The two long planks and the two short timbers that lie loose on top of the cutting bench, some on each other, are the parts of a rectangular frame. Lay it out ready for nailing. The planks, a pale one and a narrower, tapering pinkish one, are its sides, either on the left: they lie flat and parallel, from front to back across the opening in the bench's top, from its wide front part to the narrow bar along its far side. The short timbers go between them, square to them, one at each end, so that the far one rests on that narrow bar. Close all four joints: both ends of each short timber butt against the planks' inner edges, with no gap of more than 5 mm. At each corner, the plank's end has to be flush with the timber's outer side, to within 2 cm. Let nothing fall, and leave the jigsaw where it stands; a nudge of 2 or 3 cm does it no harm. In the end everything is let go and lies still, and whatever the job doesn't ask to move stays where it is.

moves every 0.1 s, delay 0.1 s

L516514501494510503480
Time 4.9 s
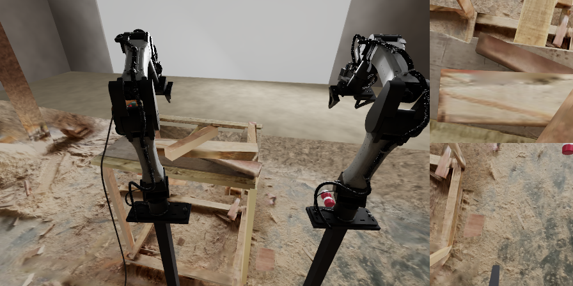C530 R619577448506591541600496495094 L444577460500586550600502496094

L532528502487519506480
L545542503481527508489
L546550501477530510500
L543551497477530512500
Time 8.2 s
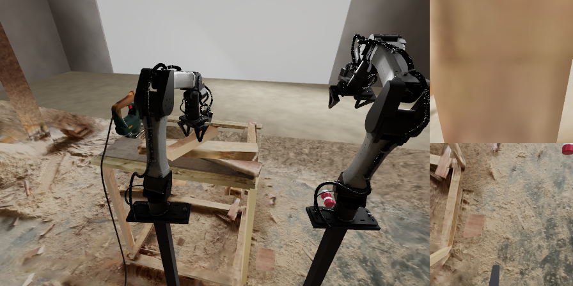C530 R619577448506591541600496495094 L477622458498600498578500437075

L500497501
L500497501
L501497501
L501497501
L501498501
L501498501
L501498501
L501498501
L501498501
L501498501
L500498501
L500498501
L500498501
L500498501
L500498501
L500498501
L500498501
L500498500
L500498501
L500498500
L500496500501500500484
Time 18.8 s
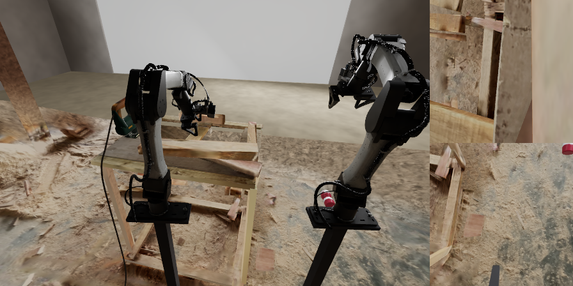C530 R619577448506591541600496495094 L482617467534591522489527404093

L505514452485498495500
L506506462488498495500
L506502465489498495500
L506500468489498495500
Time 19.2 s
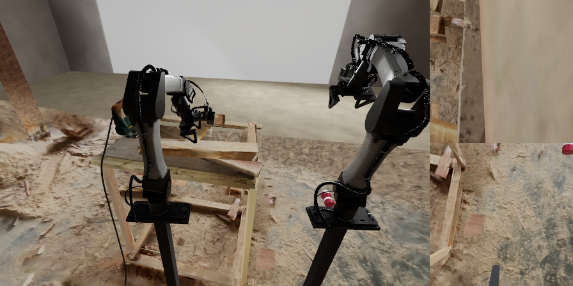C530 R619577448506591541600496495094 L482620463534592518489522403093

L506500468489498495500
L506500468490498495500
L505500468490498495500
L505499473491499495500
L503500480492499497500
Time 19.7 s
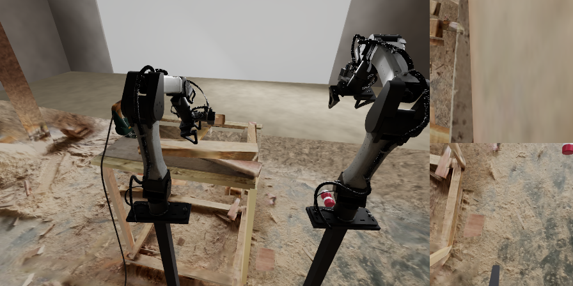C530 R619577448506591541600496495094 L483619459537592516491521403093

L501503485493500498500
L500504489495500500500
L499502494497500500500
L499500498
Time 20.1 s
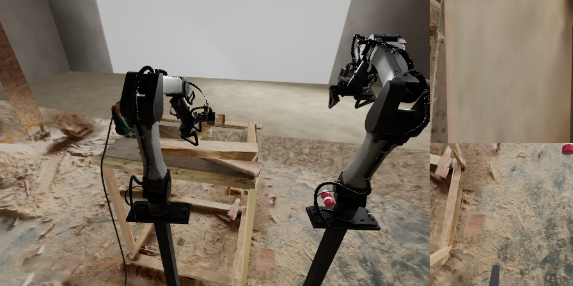C530 R619577448506591541600496495094 L484620455538592511492515401093

hold
hold
L499499502
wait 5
L499506501
L500513501500500501500
L500519502
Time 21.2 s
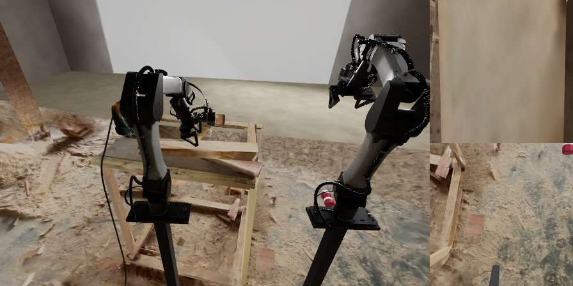C530 R619577448506591541600496495094 L484621454538592509492513401093

L500521505500500500500
L500517512
L501513516
L502512518500501500500
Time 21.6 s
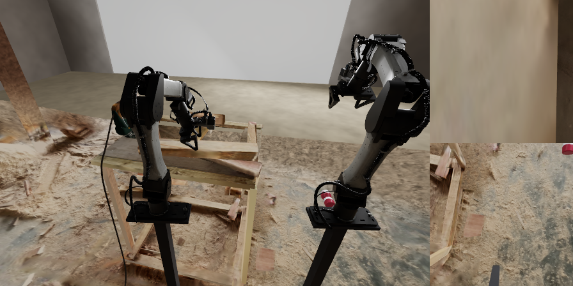C530 R619577448506591541600496495094 L484624453538592508492512401093

L502512518
L502510517496501501500
L502507517495501500500
L501507513493500501500
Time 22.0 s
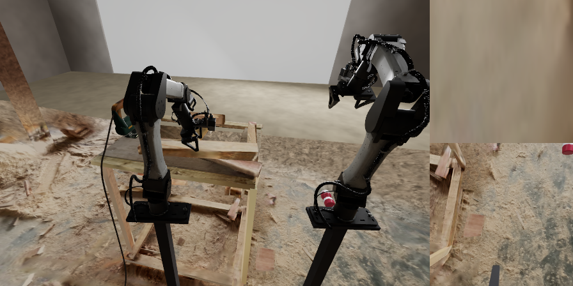C530 R619577448506591541600496495094 L484627457538592506492509401093

L500510506489501501500
L499513500489501501500
L499515499490501501500
L498518496493501500500
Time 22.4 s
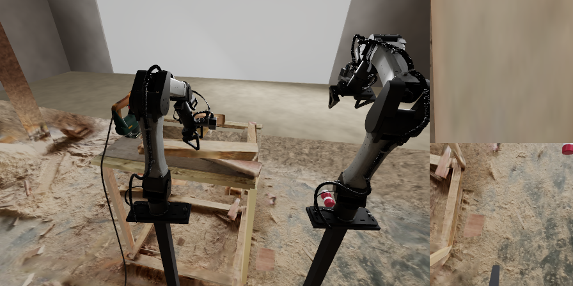C530 R619577448506591541600496495094 L484628457537593499492502400093

L499522495494501500500
L499521495495501500500
L499520496495501500500
L500517499497501500500
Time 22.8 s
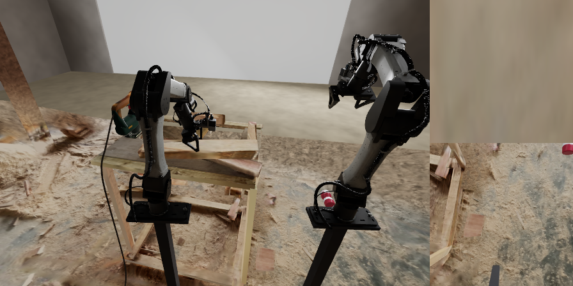C530 R619577448506591541600496495094 L484630456537593497493500400093

L500516500497501500500
L500516500497501500500
L500516500497501500500
L500516500497501500500
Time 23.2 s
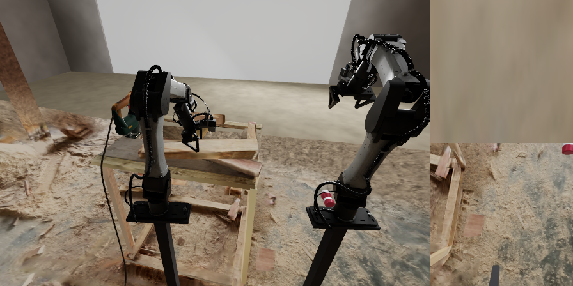C530 R619577448506591541600496495094 L484630456537593497493500400093

L500515500497502501500
L500515500497502501500
L500515500497502501500
L499507498497502501500
L499498495497502501500
L498498491497502501500
L498499487497501501500
L498499487497501501500
L497500488497501501500
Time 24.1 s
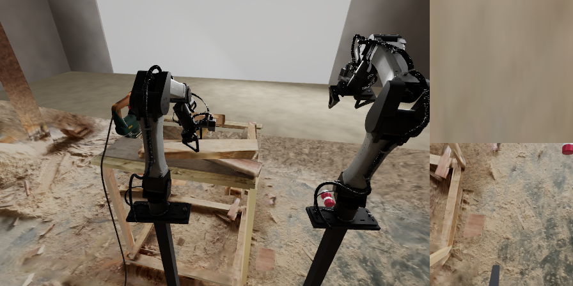C530 R619577448506591541600496495094 L484630455537593497493499400093

L498503490
L498507492
L498510494
L499513497
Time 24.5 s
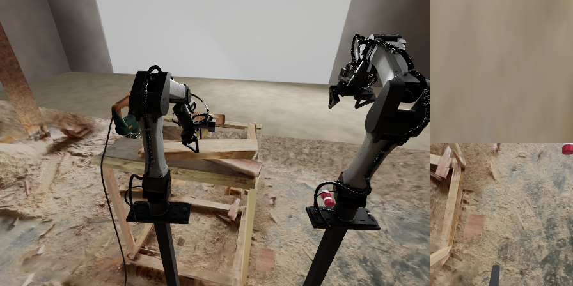C530 R619577448506591541600496495094 L484630455538593497493499400093

L499515499
L499516501
L499516501
L499516501
L499516501
L499516500
L499516500498502501500
L499516500498502501500
L499516500498502502500
L499516500498502502500
L499516500498502502500
L499506493496502502500
L498497486495502502500
L498497481493502502500
L497498475490502503500
L497499475489502503500
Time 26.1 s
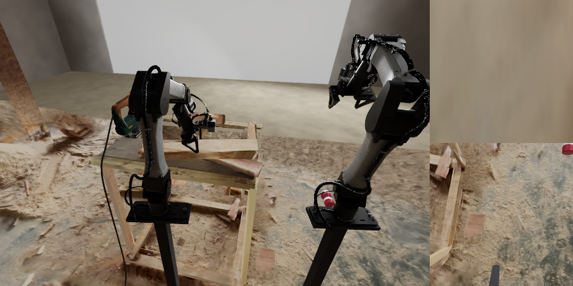C530 R619577448506591541600496495094 L484630454538592496493499400094

L497499473488502503500
L497502473489502503500
L497504474489502503500
L497504474489502503500
L497504474489502503500
L497504474489502503500
L497504474489502503500
L497504474489502503500
L497504475489502503500
L497504475489502503500
L497504475489502503500
L497507477490502503500
L498511479491502503500
L498514482493502502500
L498515486494501502500
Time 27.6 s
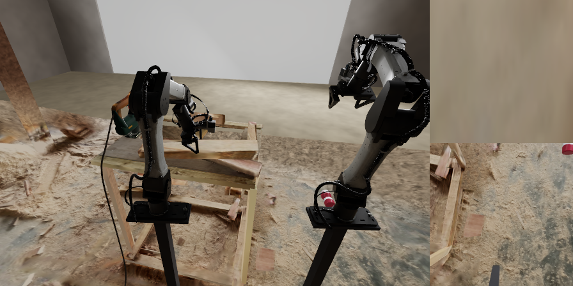C530 R619577448506591541600496495094 L484632455538592497493500400094

L498513490495501502500
L498510495496500502500
L498507497497500502500
L499506501499500502500
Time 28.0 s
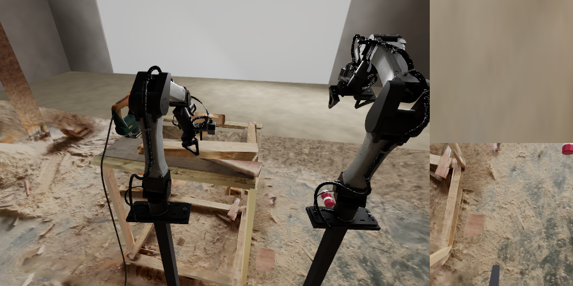C530 R619577448506591541600496495094 L484633455538592498492501400094

L499506501
L499506500
L499506500
L498505500
L498505501
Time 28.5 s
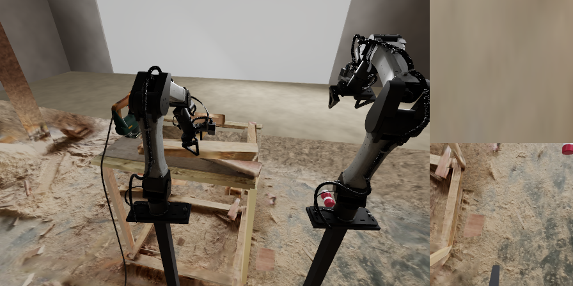C530 R619577448506591541600496495094 L484634455538592498492501400094

L498505500
L498504500
L498504500
L498504500
L499502500
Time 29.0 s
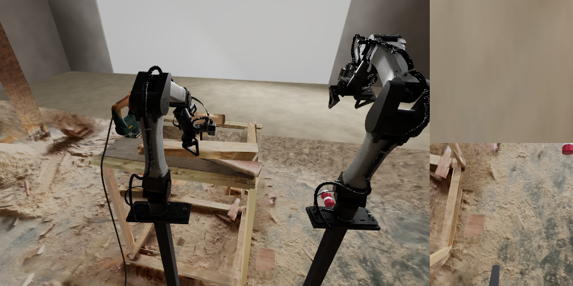C530 R619577448506591541600496495094 L484634455537593498492501400094

hold
hold
hold
L498500495497500501460
